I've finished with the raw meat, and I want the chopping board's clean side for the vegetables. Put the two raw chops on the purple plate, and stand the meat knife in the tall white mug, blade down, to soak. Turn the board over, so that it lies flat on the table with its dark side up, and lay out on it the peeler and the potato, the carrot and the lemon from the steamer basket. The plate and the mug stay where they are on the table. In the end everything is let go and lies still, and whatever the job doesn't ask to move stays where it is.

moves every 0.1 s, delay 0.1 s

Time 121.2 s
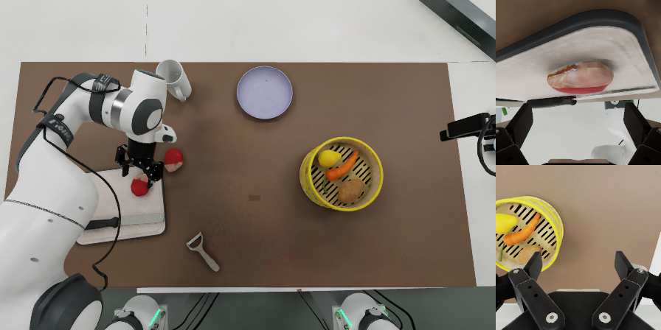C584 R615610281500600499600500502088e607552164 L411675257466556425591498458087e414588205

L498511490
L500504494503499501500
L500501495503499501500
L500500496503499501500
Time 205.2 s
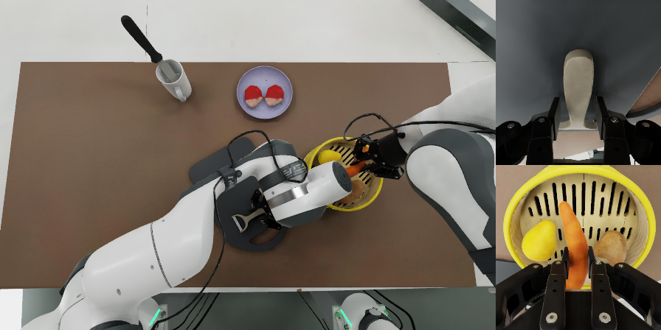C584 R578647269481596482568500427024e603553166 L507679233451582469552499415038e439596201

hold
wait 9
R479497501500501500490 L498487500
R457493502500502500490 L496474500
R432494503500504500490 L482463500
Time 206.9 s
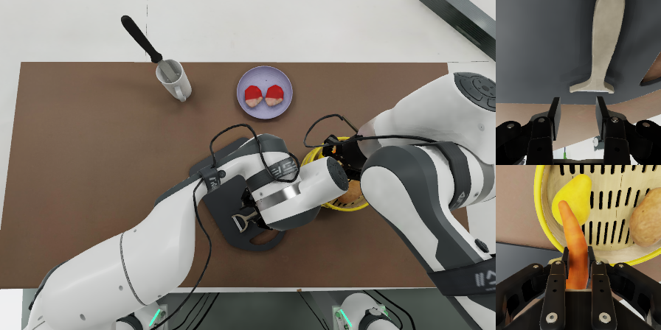C584 R554646269482597485566500425024e599553167 L497668235450581470553501415038e432587198

R428523509497505503490 L442483494
R457517508496503503490 L468489493
R481511509497502502490 L493493492500503498500
R493503509498502502490 L507495491500503498500
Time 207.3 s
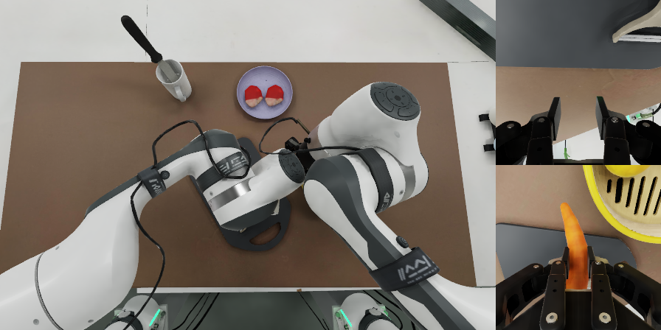C584 R534652269482597485564500423024e594556173 L477663235450581469554501416038e417575194

R496497509499502502490 L510496492499503498500
R496496507499502502490 L509496495
R497498506499502502490 L507496498
R497500503498501502490 L504497500
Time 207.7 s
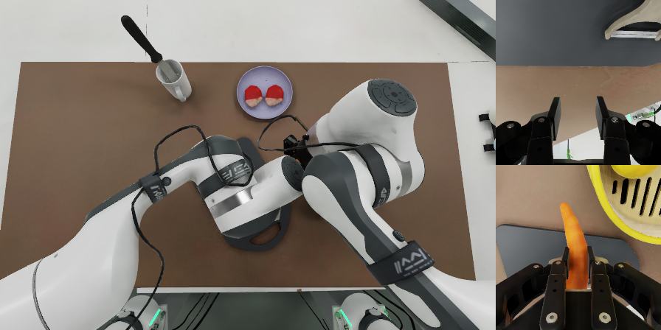C584 R534652270481597485563500422024e594557175 L479663233450581470552500415038e417574193

R497501501 L503497501
R498501499 L502498502
R499500498 L501498502
R499499497 L501498502
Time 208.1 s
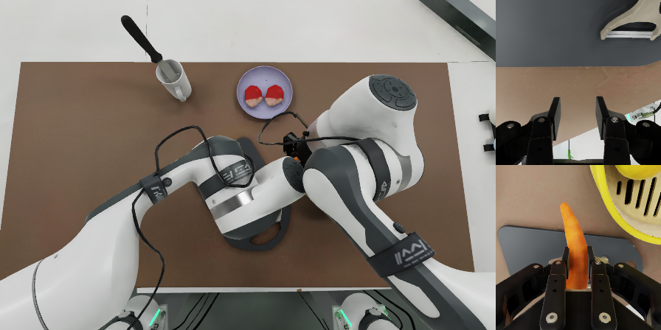C584 R533652271480597484562500422024e594558176 L479662233451582470551499414038e417574193

R500499497
R500499498
R501499498
hold
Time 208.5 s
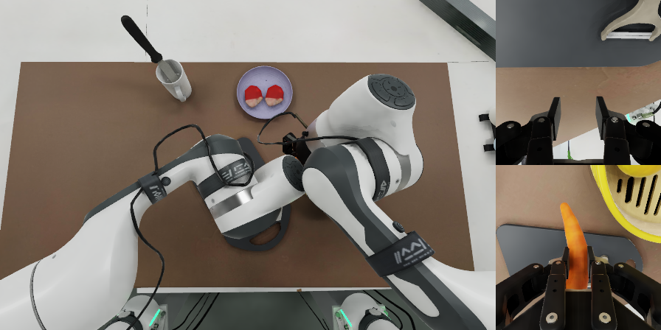C584 R533652271480596483562500422024e594558176 L480662233451582470552499414038e417573193

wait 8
L481497500
L462492501
L437487501
L419483500
L408481498503500500500
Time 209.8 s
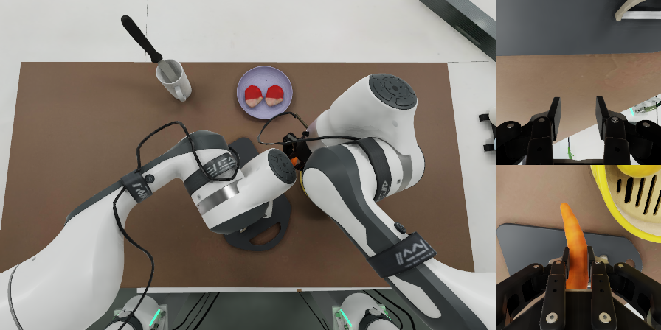C584 R533652271479596483563500422024e594558176 L471660235451581467552496415038e413570190

L404481496504501501500
R480506500500501500490 L403483493505501502500
R460511501500503500490 L404484492506501504500
R435518503500504500490 L405485492506501505500
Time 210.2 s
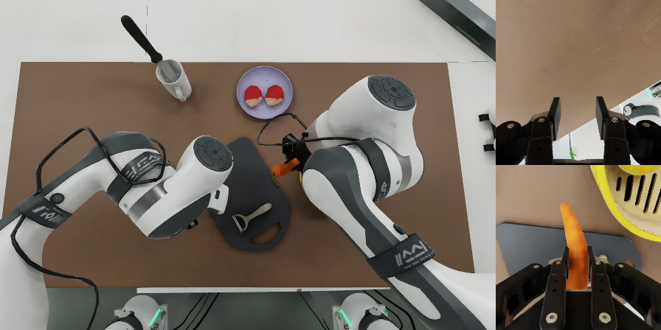C584 R532652270479596483563500422024e593558176 L445653236455582465553493415038e405559174

R418525508501506500490 L405484492506502505500
R409530513501506499490 L408485493505502505500
R408533518500506499490 L411485493505501505500
R421537521501506498490 L425488493504501505500
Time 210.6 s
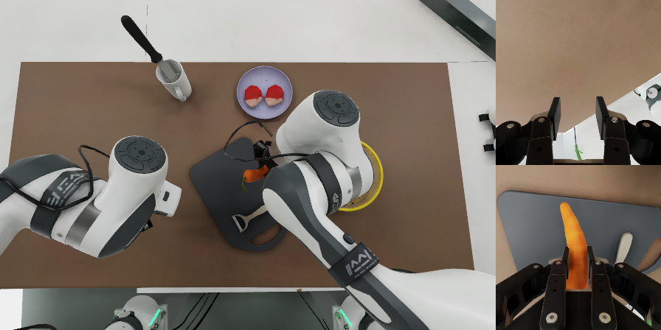C584 R510656267478596483560500420024e587562180 L419648236454582467552494415038e412552154

R434540523501505498490 L440493493504501504500
R456544522502504498490 L463499494503501503500
R472545521502503498490 L479503494502501502500
R485542519502503498490 L489504495502501502500
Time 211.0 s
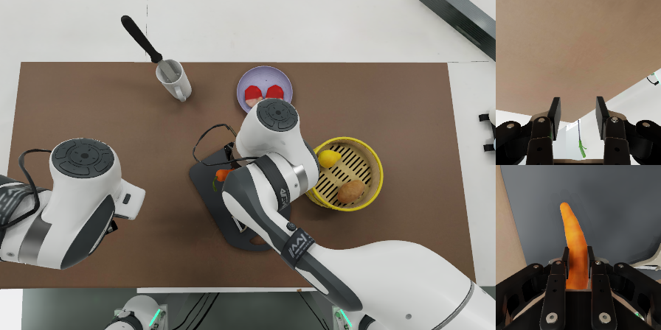C584 R492666268477596483558500419024e579570188 L403644236453582468553497415038e417551145

R491538516502503498490 L492505495
R493529515503502497490 L492504496
R494523513503502497490 L492504495
R496520513503502497490 L493503495
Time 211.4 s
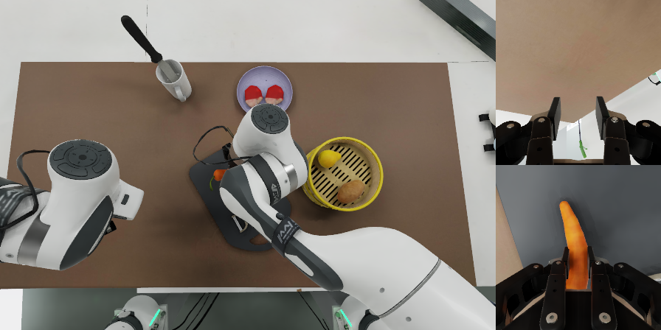C584 R490674269476596483557499418024e577574191 L402644236453582469552497415038e417551144

R496519514503502497490 L495501496
R496519514503502497490 L497500498
R496519514503502497490
R496519514503502497490
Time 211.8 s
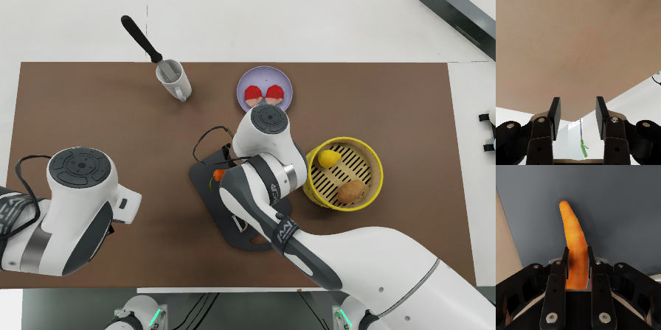C584 R490674269476596483557499418024e577574191 L400645234451582470552500415038e419551142

R496518514503502497490 L502501502
R497517512502501497490 L502501502
R497511509 L502501502
R498504506 L502501502
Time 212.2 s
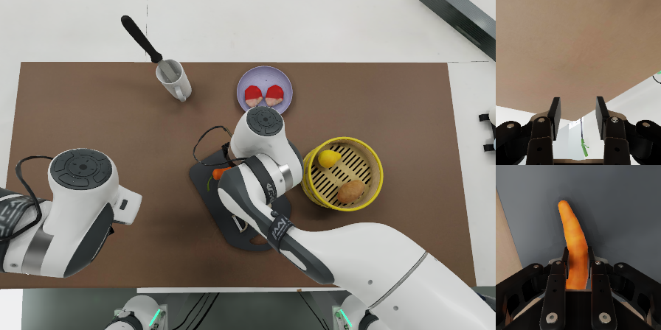C584 R490678271478596485556500417024e576576192 L400645234451582470552500414038e420551141

R499498503 L502501502
R501496501 L502501502
R501496499 L501501502
R501496497 L501500502
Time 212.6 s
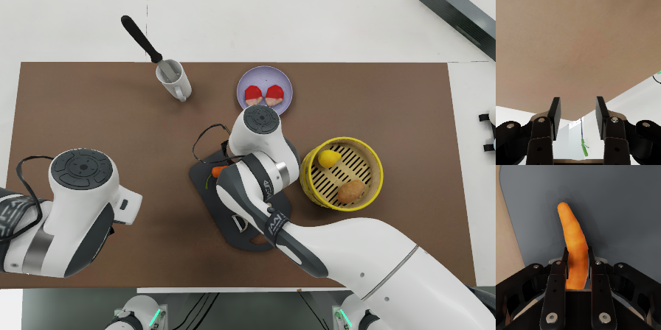C584 R489680273479597486556500417024e575578194 L401645234451582470552500414038e420551141

R500496496 L501500502
R500496496 L501500502
R500496496 L501500502
R501496496 L501501501
R501496497
R501496498
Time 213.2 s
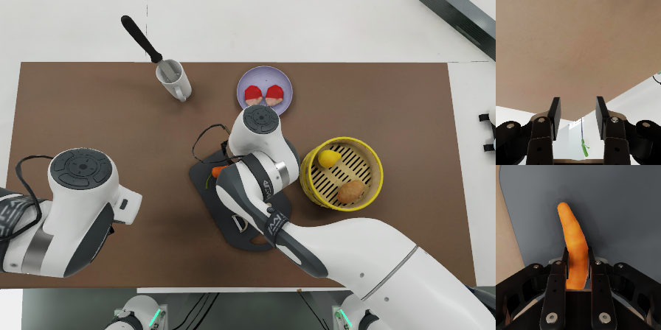C584 R489680273479597486556500417024e575578194 L401645234451582470552500414038e420551141

R501497498
R501497498
R501498498
R501498498
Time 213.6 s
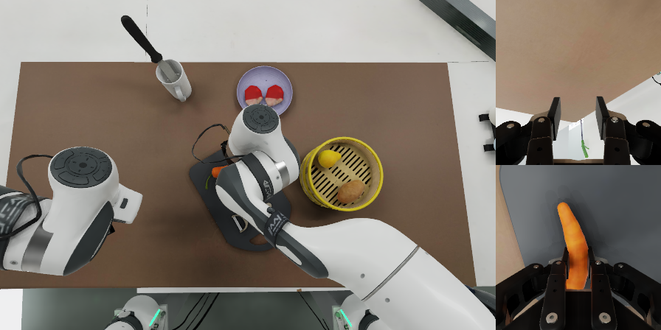C584 R489679272479597485556500417024e575578194 L401645235451582470552499414038e419551142

R501499498
R501500498
R501501498
R501501498
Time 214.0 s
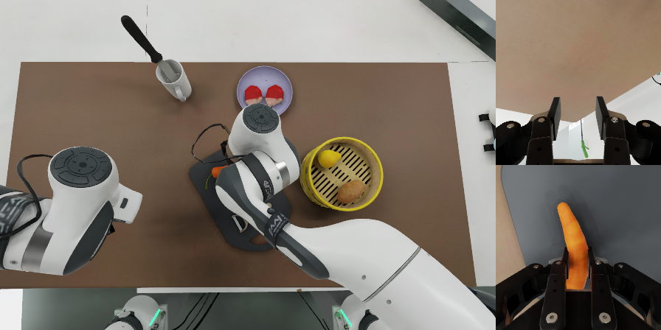C584 R489678272479597486556500417024e575577193 L401645235451582470551499414038e419551142

R501501498500500501520
R501501498500500501520
R501500499500500501520
R500500500500500501512
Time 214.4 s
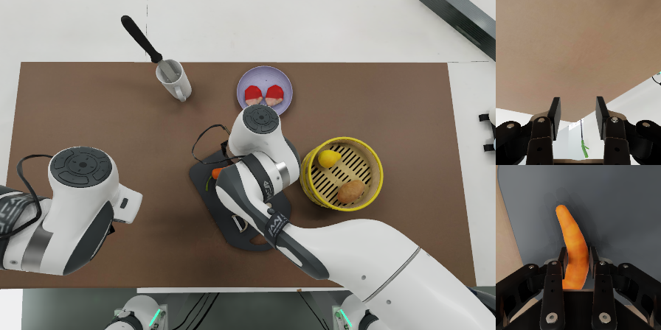C584 R490679272479597485556499417037e575577193 L401645235451582470552499414038e419551142

hold
hold
hold
hold
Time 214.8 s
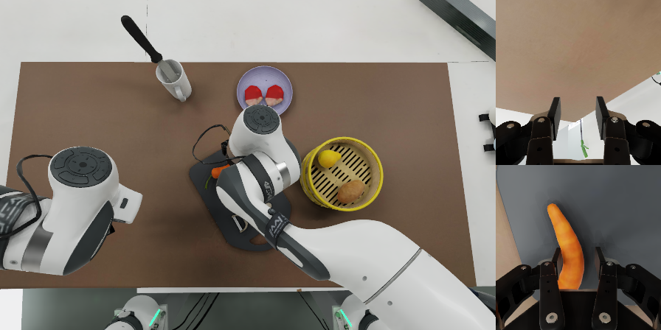C584 R490679272479597485556499417043e575577193 L401645234451582470552499414038e419551142

hold
hold
hold
R499485500
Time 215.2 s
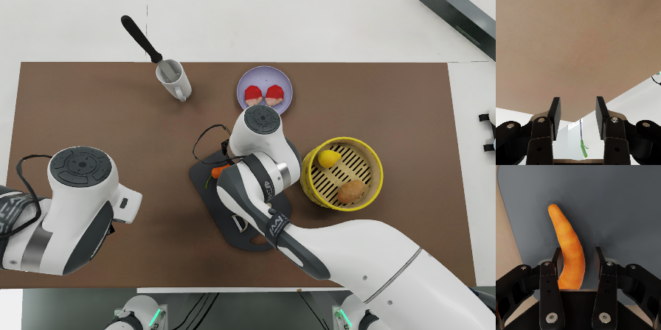C584 R490679272479597485556500417043e575577193 L401645234451582470552499415038e419551142

R500470500
R507455499
R514446496
R534449492499499499529
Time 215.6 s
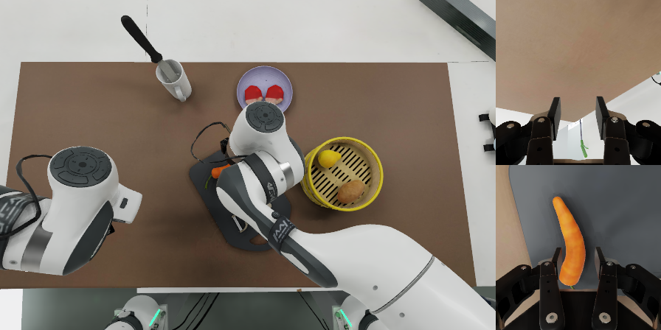C584 R490671272478597486556501417043e577574191 L401645234451582470552499415038e419551142

R551457487499498499529
R572470481499497499528
R586478475498497499515
R594482471499497499500
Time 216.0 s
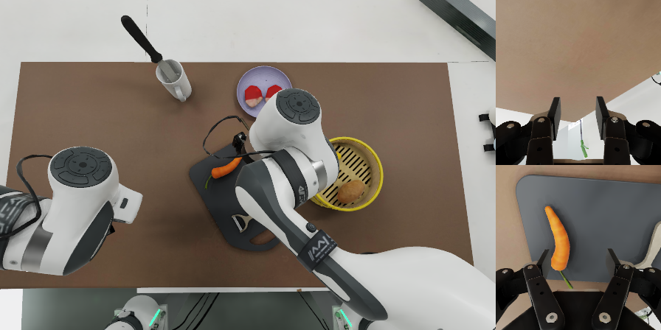C584 R504658271477596486557502418071e584565184 L401645234451582470552499414038e419551142

R596482469499497498500
R596481468499497498500
R593480468499497499500
R591479469499497500500
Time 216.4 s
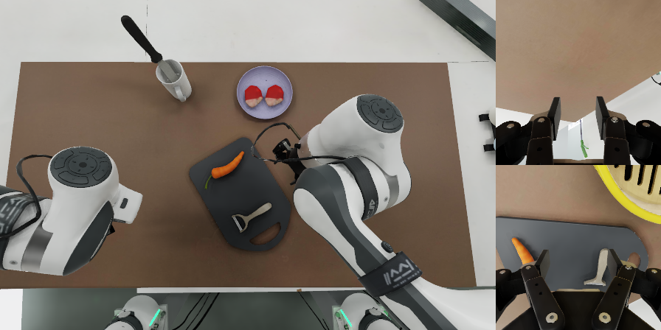C584 R532653265479597485559500420072e594555170 L401645234451582470552499415038e419551142

R590479470500497500500
R587480472500497500500
R583480473500497500500
R569482477
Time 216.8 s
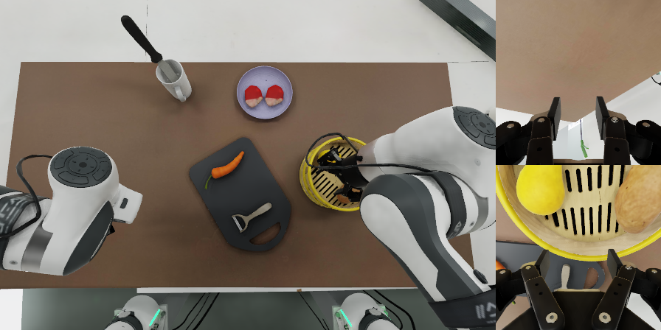C584 R560648258479597484561500421072e601550157 L401645234451582470552499415038e419551142

R556485481
R534489487
R518493492499497498500
R508496496499497498500
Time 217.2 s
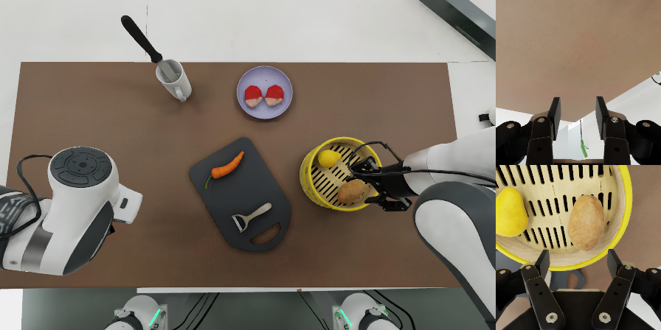C584 R576644253478596485562502421072e604548148 L401645234451582470552499415038e419551142

R505497498499497498500
R505497499499498498500
R505497499499498498500
R505497500
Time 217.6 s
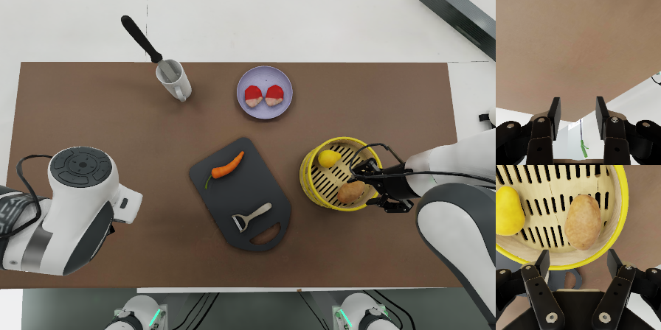C584 R577644252478596484562502422072e604548148 L401645234451582470552499415038e419551142

R504496501
R502496502
R500496502
R499498502
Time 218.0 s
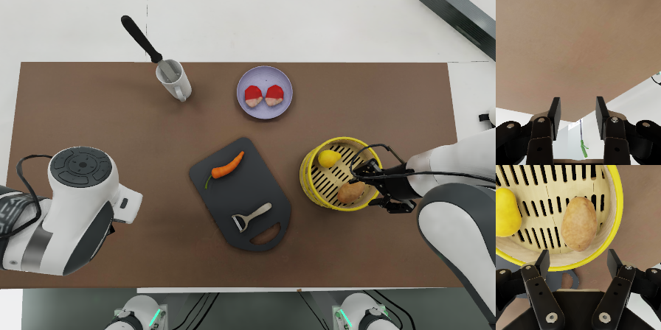C584 R578644252479596484563500423072e604548148 L401645234451582470552499415038e419551142

hold
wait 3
R500512501
R500523501
R500535501
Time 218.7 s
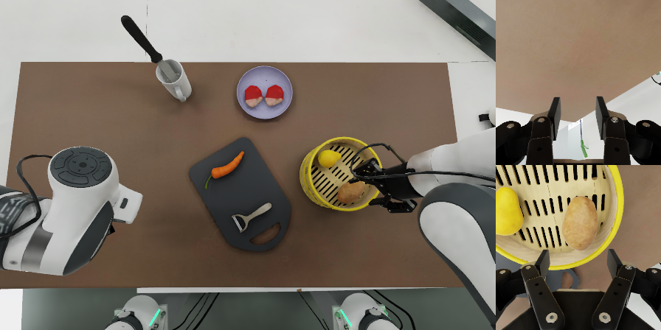C584 R578644252480596483564500423072e604548148 L401645234451582470552499415038e419551142

R499545503
R499546503
R498543503
R498533503
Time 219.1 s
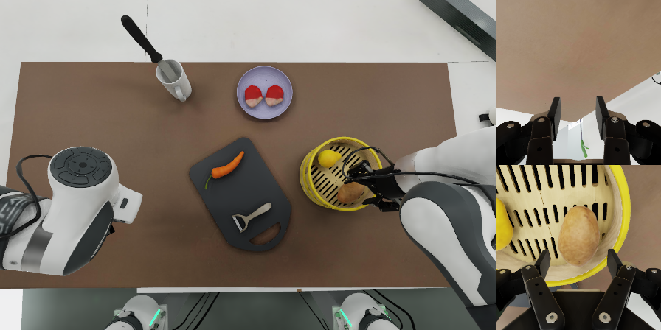C584 R578654252480596483564499423072e604549151 L401645234451582470552499415038e419551142

R498525503
R497516503
R497511502
R497508501
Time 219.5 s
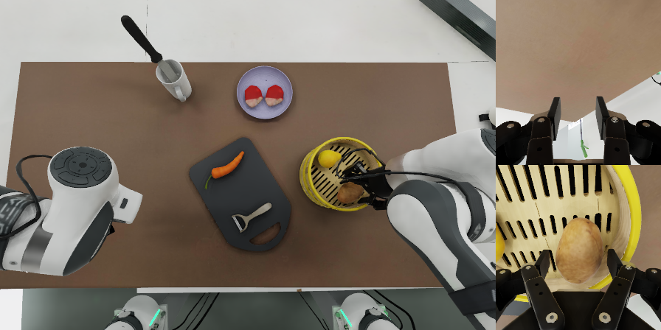C584 R578659252481597482564498423072e604549154 L401645234451582470552499415038e419551142

R497508501
R497508501
R497508501
R497507501501501501460
R497504500500501501460
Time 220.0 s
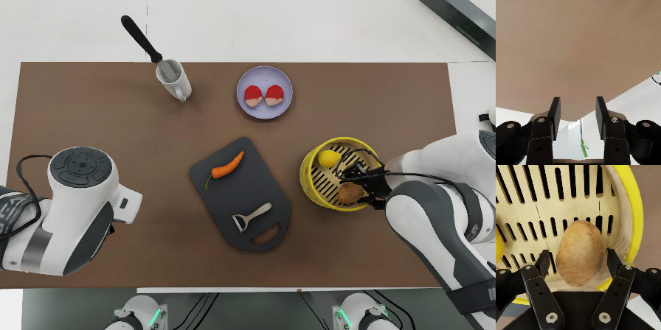C584 R579661252481597483564499423072e604549154 L401645234451582470552499415038e419551142

R496502501500501501460
R497500501500501501460
R497501501500500501460
R499501501500500501460
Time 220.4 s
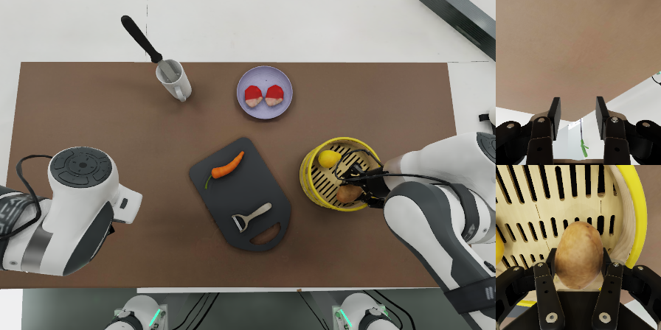C584 R578661252480597484563500423054e604549154 L401645234451582470552499414038e419551142

R500501501500500500460
hold
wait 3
R501490500
R501478500
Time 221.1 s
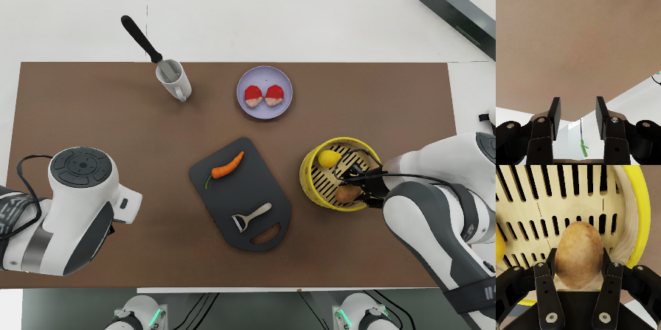C584 R577661252480597484563500423054e603549154 L401645234451582470552499415038e419551142

R501465500
R501452499
R502449498
R502451496
R503464494
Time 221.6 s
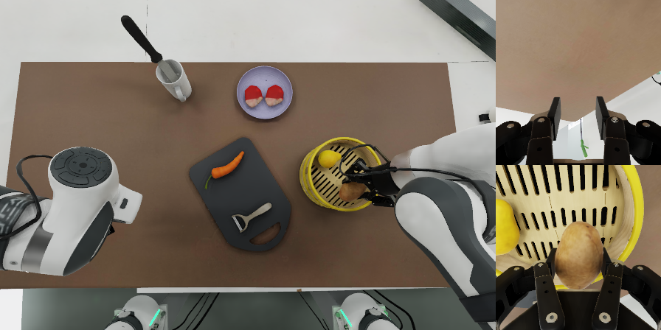C584 R577653254479596484564501423054e604549153 L401645234451582470552499415038e419551142

R503476493
R504484493
R504487493
R504487493499502498490
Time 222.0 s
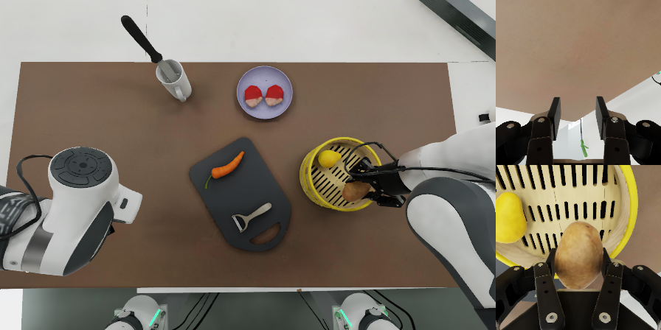C584 R577648254479596484565502424054e604549151 L401645234451582470552499415038e419551142

R504488494
R504491496
R504495497
R503499499
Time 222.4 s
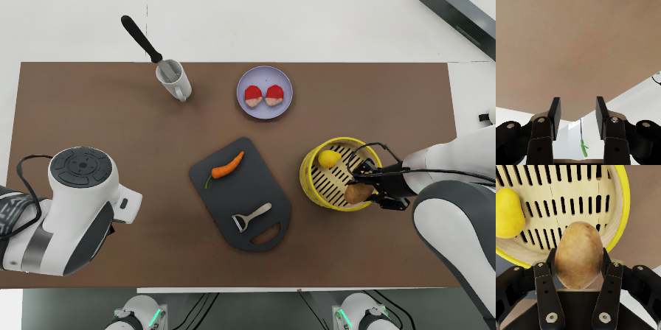C584 R577645252479596484563501423054e604549149 L401645234451582470552499415038e419551142

R502502500
R501503500
R501503500
R500503500
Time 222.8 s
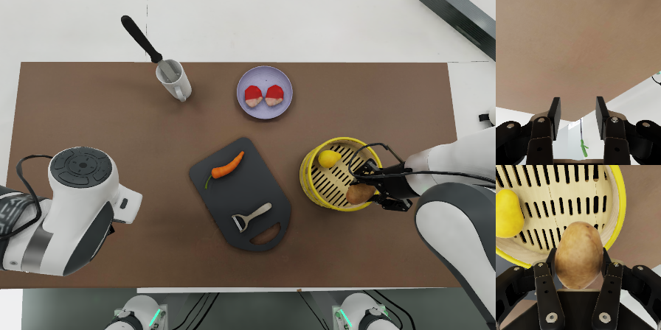C584 R578644252480597484563500423054e604548148 L401645234451582470552499415038e419551142

R500503500
R499503500
R499503500
R499502501
R499502501
R499501502
R499501502
R480497503500498500490
R460493505500496500490
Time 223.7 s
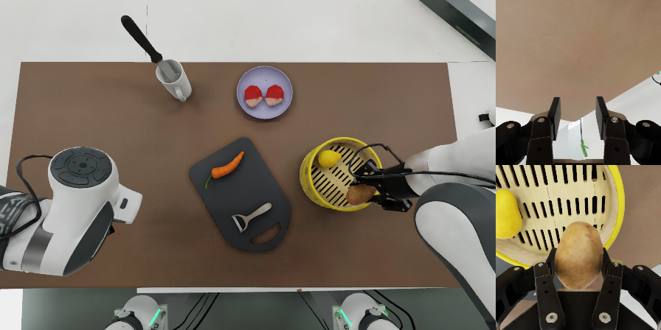C584 R578645252480597484563500423054e604549148 L401645234451582470552499414038e419551142

R437491507500495501490
R421489511500494501490
R413492513499494501490
R409496515499495502490
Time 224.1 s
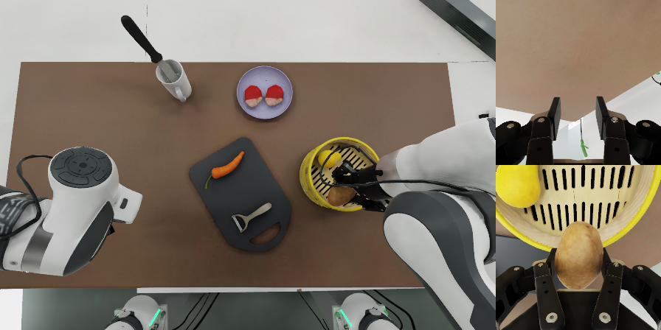C584 R561643251482597483568500427054e602549151 L401645234451582470552499414038e419551142

R409502516499495502490
R410505517499495503490
R415514518499495503490
R419522518499495502490
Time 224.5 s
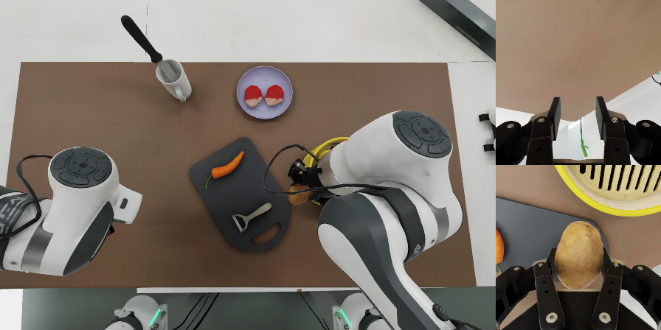C584 R535644253483597482573500432054e596552160 L401645234451582470552499414038e419551142

R428536517499495501490
R435547517499496501490
R448552515499497501490
R458552514
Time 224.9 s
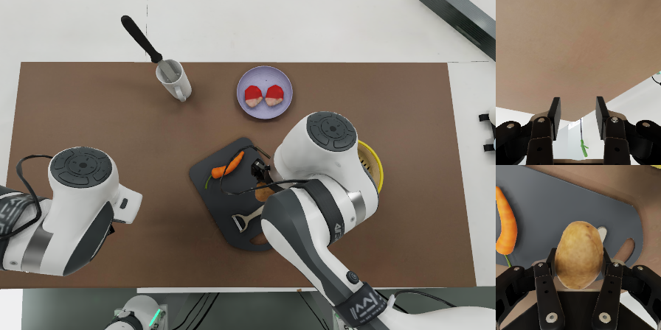C584 R514655255484597480577499436054e589557172 L401645234451582470552499414038e419551142

R472545512
R482539511500500501490
R489529509
R493523508
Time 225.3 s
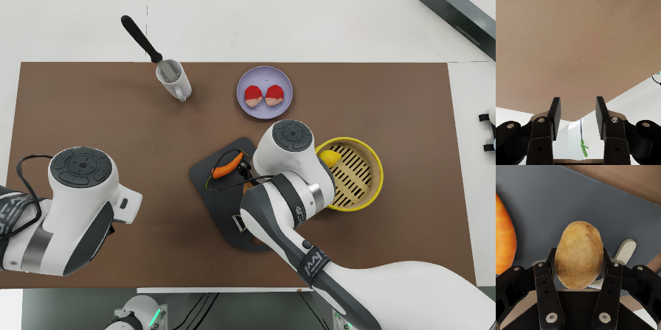C584 R507672256485596478578498437054e584563181 L401645234451582470552499414038e419551142

R494515507
R494510506
R495504505
R495500504
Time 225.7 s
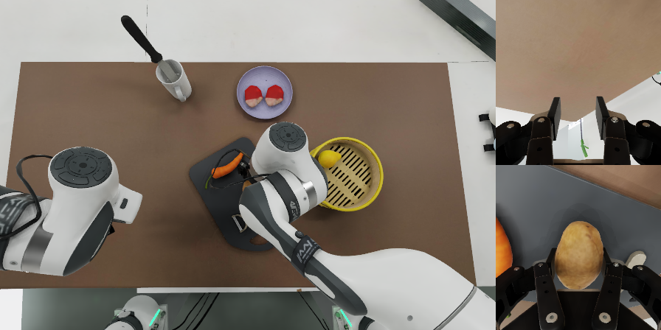C584 R506677257485596478578498437054e583566184 L401645234451582470552499414038e419551142

R495500504
R495500504
R495500504
R495500504
R495500504
R496501503
R498500502
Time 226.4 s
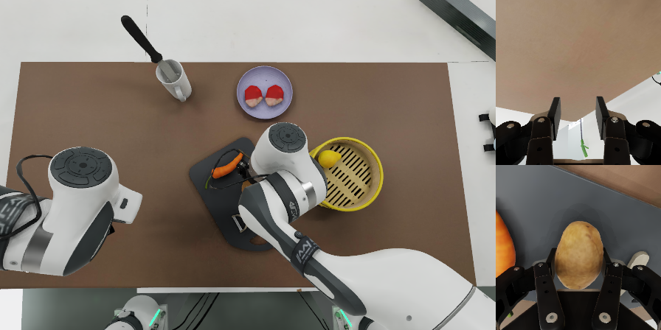C584 R506677257484596479578499437054e583566184 L401645234451582470552499414038e419551142

R499500502
hold
hold
hold
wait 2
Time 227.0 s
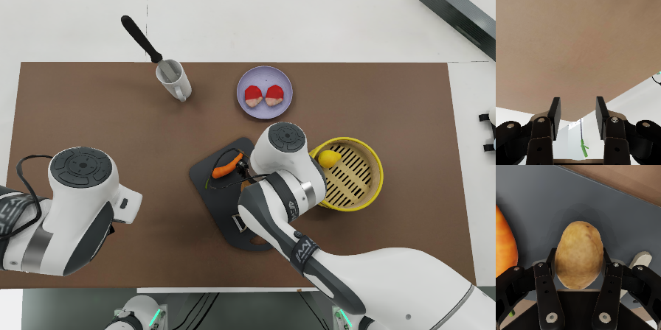C584 R505677258483596479578500437054e583566184 L401645234451582470552499414038e419551142

hold
hold
hold
R501500499500500500520
R501500499500500500520
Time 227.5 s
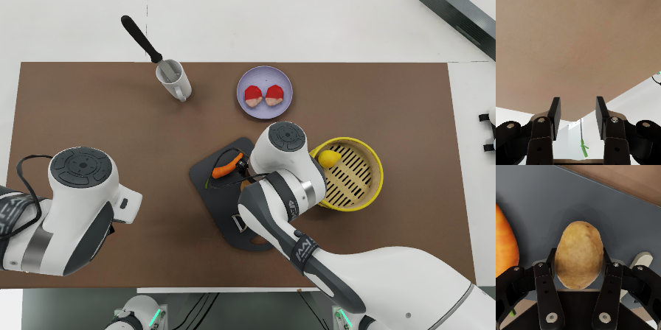C584 R505677258483596479578500437054e583566185 L401645234451582470552499414038e419551142

R501500499500500500520
R501500499500500500514
hold
R500498499
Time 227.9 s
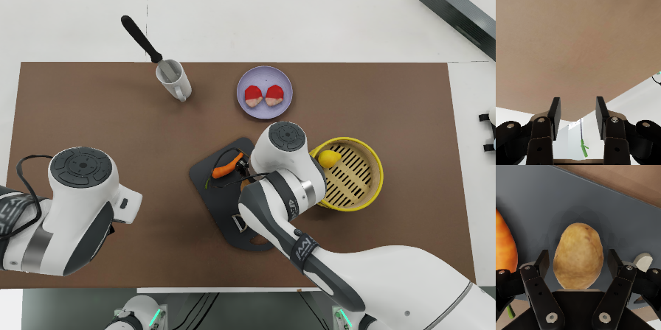C584 R505678258483596479578500437074e583566185 L401645234451582470552499414038e419551142

R500498499
R500498499
R500498499
R500498500
R500498500
R500498500
R500484499
R501471499
R504455499501497500500
R508445498501495500500
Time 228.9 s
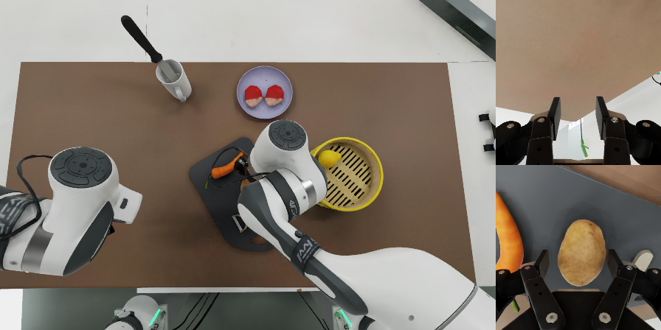C584 R504674259483596480578501437074e583565184 L401645234451582470552499414038e419551142

R518443501504488500500
R527446503507481500500
R539456507511473500500
R547464509514467500500
